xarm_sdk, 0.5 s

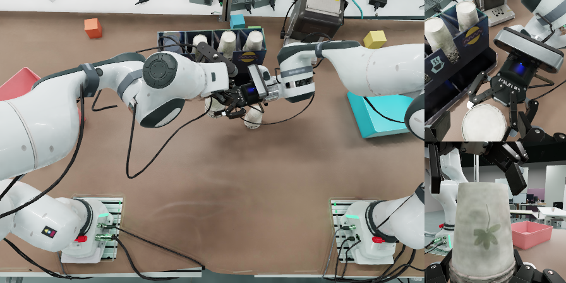R 374 64 240, -29 96 0, 96 29 0, 73. L 382 47 324, 39 -36 -85, -68 -74 0, 87. Camera -34 79 1033, 32 -2 -95, 0 -100 2
right.set_servo_cartesian([373.8, 63.9, 239.6, -96.9, -89.7, 23.7])
right.set_gripper_position(712)
left.set_servo_cartesian([382.4, 47.3, 324.3, 179.8, -32.1, -42.5])
left.set_gripper_position(848)

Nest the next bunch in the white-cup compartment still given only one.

right.set_servo_cartesian([374.0, 63.6, 239.5, -107.8, -89.8, 34.7])
right.set_gripper_position(327)
left.set_servo_cartesian([381.0, 49.0, 326.2, 180.0, -32.3, -42.5])
left.set_gripper_position(811)
